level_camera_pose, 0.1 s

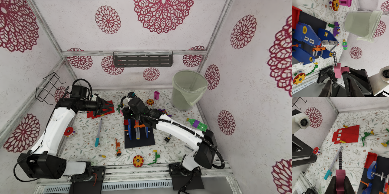R -130 589 398, -68 52 52, 73 49 47, 12. L -212 570 408, 79 53 30, 43 -84 33, 26. Camera 884, 0 76 65, 100 0 0
R467647350432552552573549547012 L447642352579553530543416533026

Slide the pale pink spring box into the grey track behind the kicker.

R474647343448555565585533541000 L439649351566569528562428531026
